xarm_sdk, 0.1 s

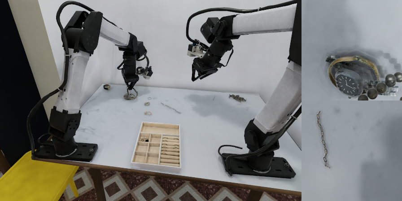R 296 -147 178, 39 29 -87, 60 -80 0, 40. L 406 169 68, 22 9 -97, -87 -43 -24, 11. Camera -425 -21 467, 87 9 -49, 10 -100 0
right.set_servo_cartesian([295.6, -146.5, 178.4, -179.8, -29.2, 36.7])
right.set_gripper_position(367)
left.set_servo_cartesian([406.1, 169.0, 68.2, -166.3, -0.9, -64.3])
left.set_gripper_position(104)

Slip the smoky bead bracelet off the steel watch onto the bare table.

right.set_servo_cartesian([295.6, -146.5, 178.4, -179.7, -29.1, 36.7])
right.set_gripper_position(374)
left.set_servo_cartesian([374.3, 160.6, 61.3, -171.3, 0.4, -63.5])
left.set_gripper_position(57)
